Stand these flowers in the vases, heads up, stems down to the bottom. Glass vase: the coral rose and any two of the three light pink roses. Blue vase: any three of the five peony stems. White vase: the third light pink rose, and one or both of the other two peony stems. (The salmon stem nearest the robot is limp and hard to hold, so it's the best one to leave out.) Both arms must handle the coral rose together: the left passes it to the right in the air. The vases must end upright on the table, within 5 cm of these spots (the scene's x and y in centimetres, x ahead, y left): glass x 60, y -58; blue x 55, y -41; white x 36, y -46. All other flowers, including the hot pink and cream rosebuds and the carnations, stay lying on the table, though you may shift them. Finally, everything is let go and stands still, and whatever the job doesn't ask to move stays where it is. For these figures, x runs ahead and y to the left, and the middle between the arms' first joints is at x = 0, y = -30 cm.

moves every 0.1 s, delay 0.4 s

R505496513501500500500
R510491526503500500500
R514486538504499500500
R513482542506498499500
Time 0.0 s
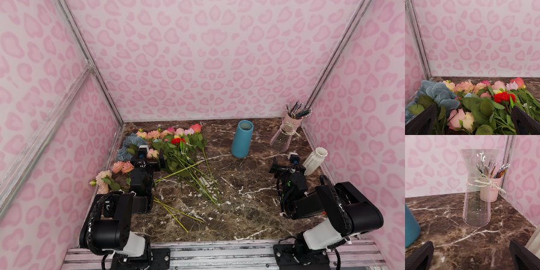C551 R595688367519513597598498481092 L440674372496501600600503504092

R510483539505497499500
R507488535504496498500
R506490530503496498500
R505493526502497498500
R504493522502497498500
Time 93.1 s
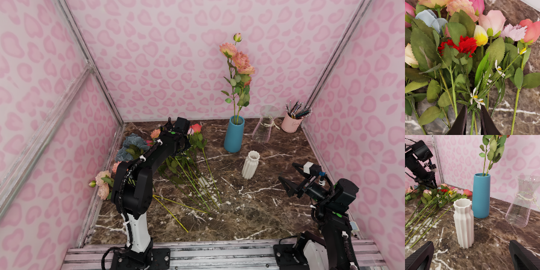C551 R582667340436510576577501564091 L468692386491588547590486542017

L492506492490496501500
L494503492492497501500
L494502492492497501500
L494503492492497501500
L494504493492497501500
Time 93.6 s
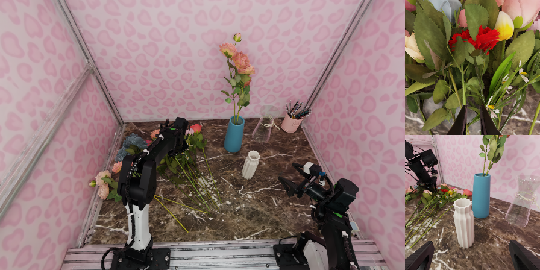C551 R582667340436510576577501564091 L464699385487593534587494550017

L493504492492497501500
L495501492494498501500
L497497493495499501500
L498495493496499501500
L498495494497499501500
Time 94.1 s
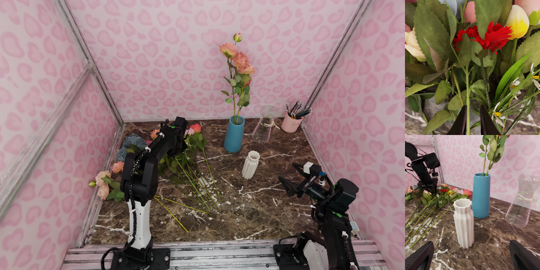C551 R582667340436510576577501564091 L463702385486595528585497553017

L498497494497499501500
L498498494
L499498496
L499498498
hold
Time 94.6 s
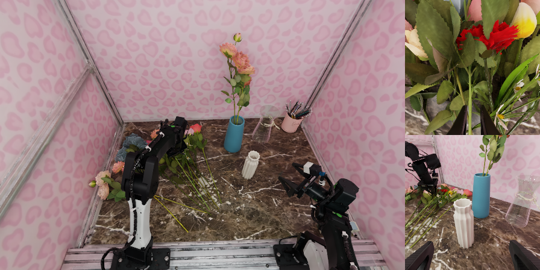C551 R582667340436510576577501564091 L462703384485596525584499554017

hold
hold
hold
L500503503
L499506504
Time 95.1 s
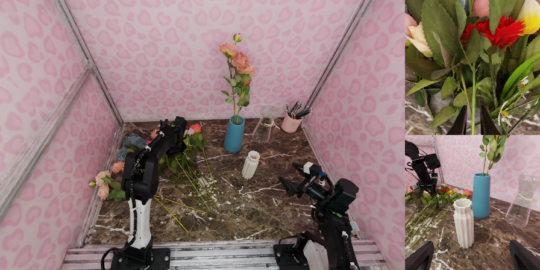C551 R582667340436510576577501564091 L462702383485596523584501554017

L499511506
L498515508500499500500
L497518509
L496518509
L497514508
L498512507
L498512505
L498514503
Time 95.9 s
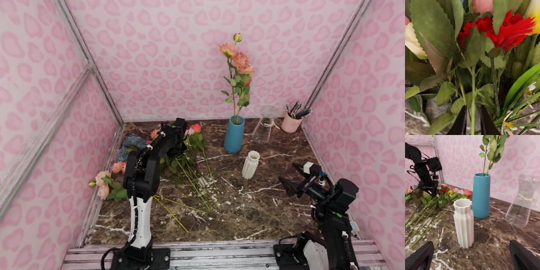C551 R582667340436510576577501564091 L462706384484596521584502555017

L497516502
L497517500
L496517500
L497514499
L497511499
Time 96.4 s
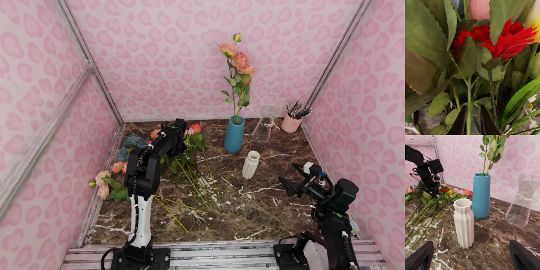C551 R582667340436510576577501564091 L461709387485596523583500556017

L498509498
L498508497
L498508497
L498508497
L498507497
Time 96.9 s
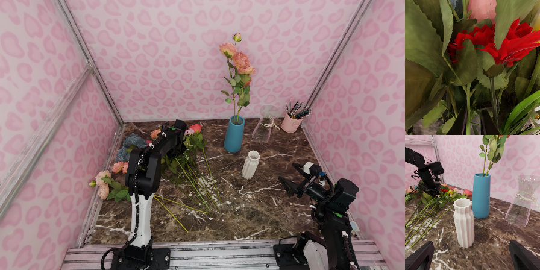C551 R582667340436510576577501564091 L461711387485596523583500556017

L499505498
L500503499
hold
hold
hold
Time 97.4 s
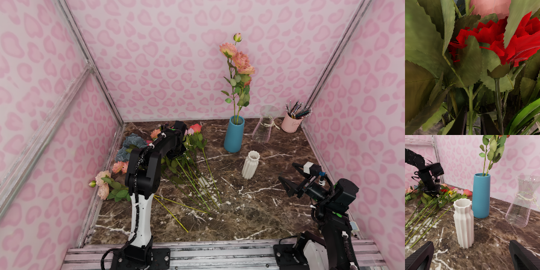C551 R582667340436510576577501564091 L460713387484596523583500556017

hold
L500500500500500500483
L500500500500500500483
L500500500500500500495
hold
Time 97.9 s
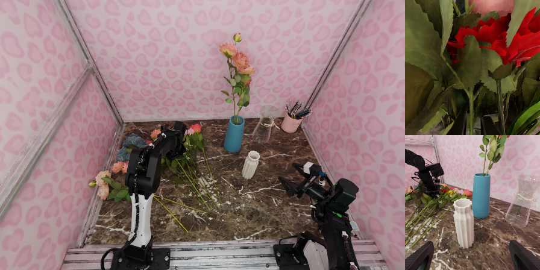C551 R582667340436510576577501564091 L460714387484596522583501555017

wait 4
L498487501503499502500
L496474503507499504500
L492457506511499507500
L489440508515498509500
L487424511520498511500
L486417513522498512500
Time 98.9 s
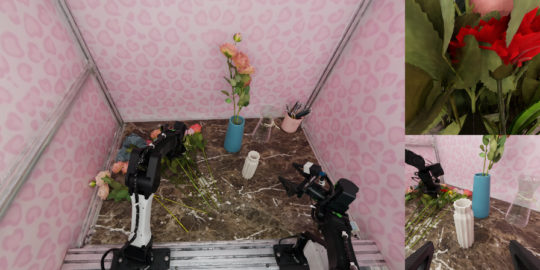C551 R582667340436510576577501564091 L460714387484596522583501555001

L486417513522498513500
L485420513521498513500
L485419513521498514500
L485417512522498514500
L486413510523498514500
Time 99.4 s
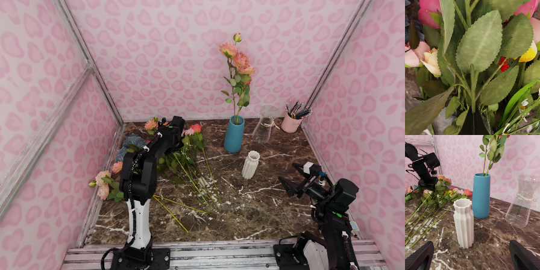C551 R582667340436510576577501564091 L456701388476591533582501557001

L487411509524498514500
L491428507520499511500
L493429506520498511500
L494428505521498512500
L495429505521498511500
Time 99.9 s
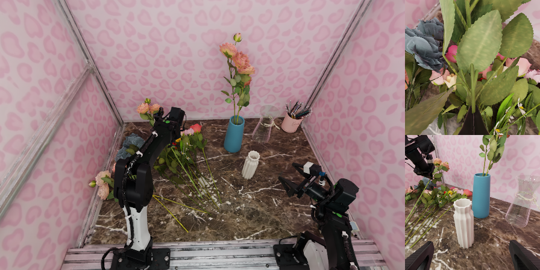C551 R582667340436510576577501564091 L451678393462578549581503558001

L495430503521498509500
L495440502518498505500
L496451501515498503500
L498460501513498501500
L499464500511498501500
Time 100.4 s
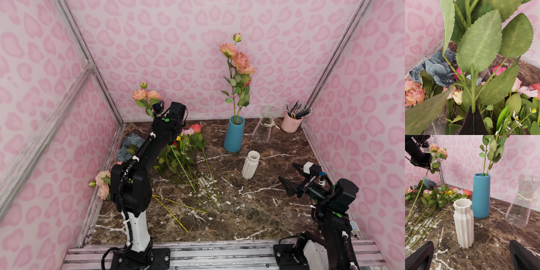C551 R582667340436510576577501564091 L450664395453565559581506558001

L499464500511498500500
L499465499511499500500
L500468499510499500500
L500476499507499500500
L500489500504499500500
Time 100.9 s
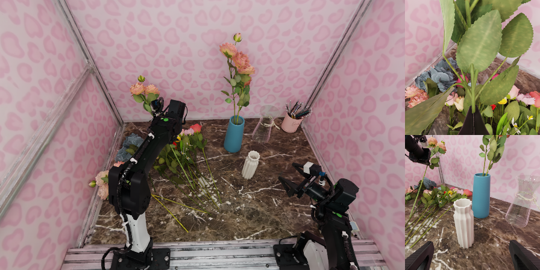C551 R582667340436510576577501564091 L448659395450560563581506559001

L500502501
L500508500
L500509500
L500509500
L500508500
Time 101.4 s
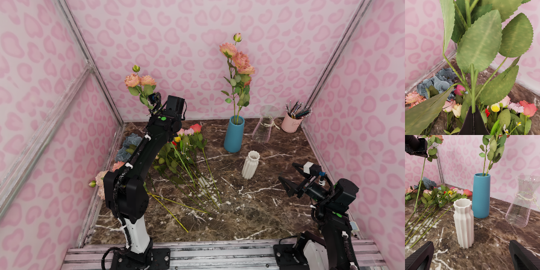C551 R582667340436510576577501564091 L448648395449553568580499560001

L500506500
L500505500
L501505500
L501503501
L501502501
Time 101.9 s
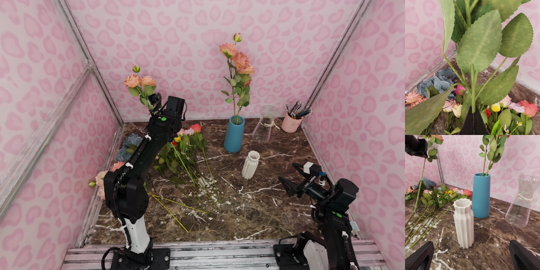C551 R582667340436510576577501564091 L448649395449553568580500560001

L501502501
L501486498503501502500
L501470495508501505500
L510451494513506505500
L518434492518510505500
L528424492521515503500
L535424494522517502500
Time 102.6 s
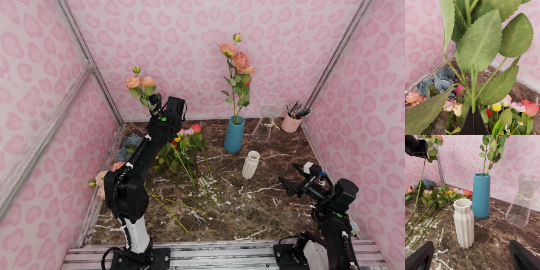C551 R582667340436510576577501564091 L448649395449553568580501560001

L541431497521518501500
L547438500519520501500
L550440501519521500500
L551435501520522499500
L551430499522522498500
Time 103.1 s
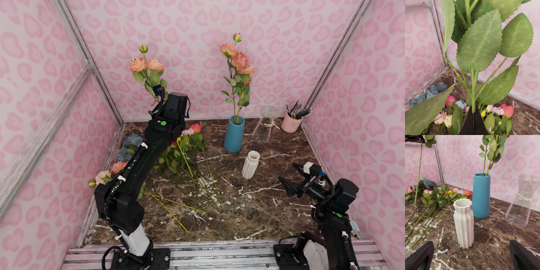C551 R582667340436510576577501564091 L458629393459536584588493546001

L552429499523522498500
L554434499522523498500
L555438500522523499500
L557445502521523500500
L558451503520523501500
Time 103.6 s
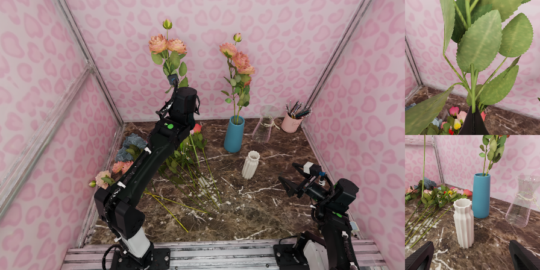C551 R582667340436510576577501564091 L478612394481518596597488522001

L558454502520524501500
L557454500521524500500
L556456497522524500500
L555457495522524500500
L551463494521523500500
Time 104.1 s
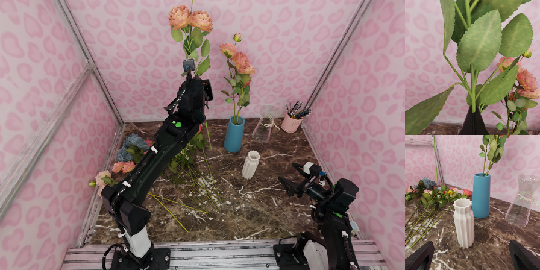C551 R582667340436510576577501564091 L497593395505495600599485494001

L544468494520521500500
L537474493518518500500
L526480493513514500500
L523483492513513500500
L520485491512512500500
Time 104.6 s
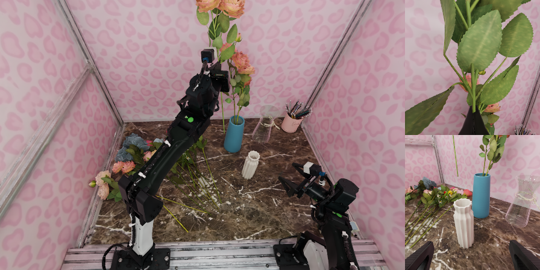C551 R582667340436510576577501564091 L515581397529475592594488467000

L520486492512511500500
L519488494511510500500
L518489494511510500500
L513491494509508500500
L513492494508507500500
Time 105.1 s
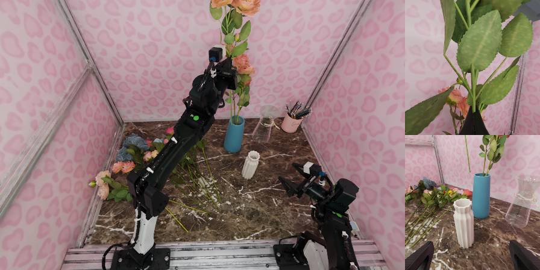C551 R582667340436510576577501564091 L523577396541464584588493454000

L513491494508507500500
L514492495509508500500
L512495496507507501500
L509496496506505501500
L507495495505504501500
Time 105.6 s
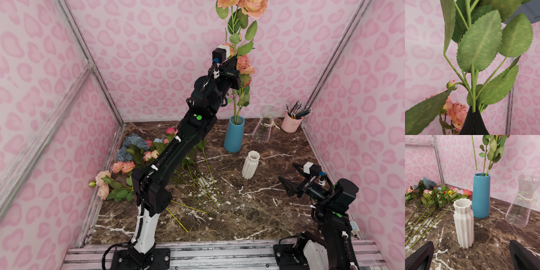C551 R582667340436510576577501564091 L528576396546458578585495447000

L505493495505503500500
L505495496504503501500
L505495496504503501500
L504497497503503501500
L503499498
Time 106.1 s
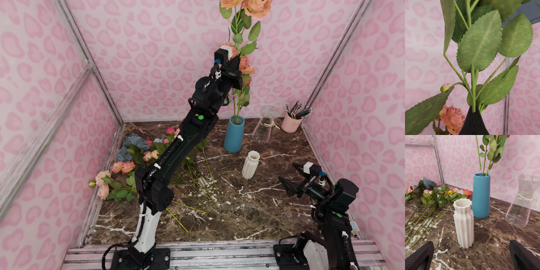C551 R582667340436510576577501564091 L530576396549455575583497444000

L502500499
hold
hold
hold
hold
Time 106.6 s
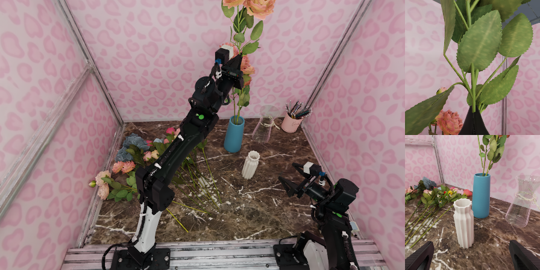C551 R582667340436510576577501564091 L531574395552453571581500441000

L502507500500499500500
L505514499500498501500
L508524504499498502500
L508529507498498503500
L506524509498498501500
L505526514497498501500
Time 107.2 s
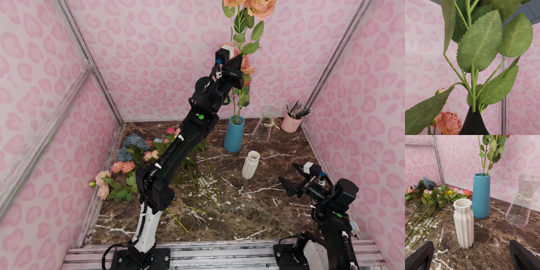C551 R582667340436510576577501564091 L532575395552452571581500441000

L506533518495498501500
L509544522492498503500
L510552523490499503500
L509553522489499503500
L506541516491499502500
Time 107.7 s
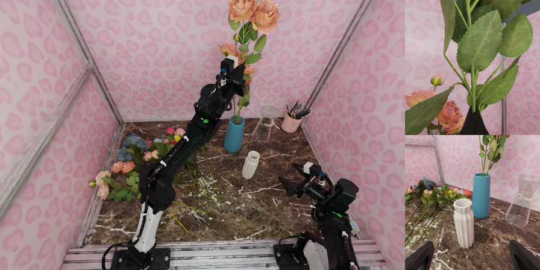C551 R582667340436510576577501564091 L536584398554456572581502441000

L504539514492499501500
L503540514492499500500
L503537513492499500500
L504543516491499501500
L503544516491499501500
